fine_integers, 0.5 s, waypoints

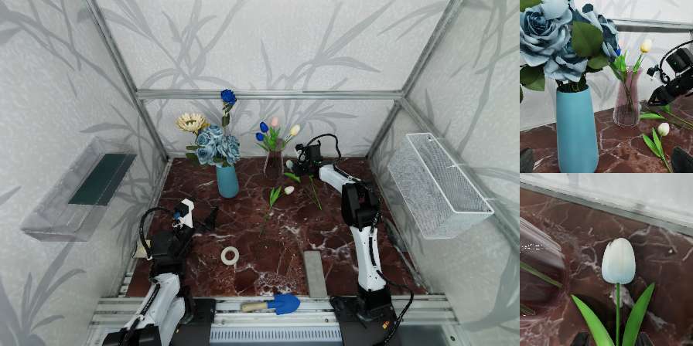R 606 -140 66, 63 29 -72, 35 -93 -7, 30. L 290 243 240, 88 -46 10, -46 -89 0, 95. Camera -104 56 882, 64 -1 -77, -1 -100 0
60622,-14009,6634,-27115,-4538,-10646,2955,28957,24280,24026,18409,-4469,20447,9461

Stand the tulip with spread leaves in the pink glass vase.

60585,-14688,5352,-28472,-5011,-9223,3000,28958,24264,24020,18403,-4456,20429,9460
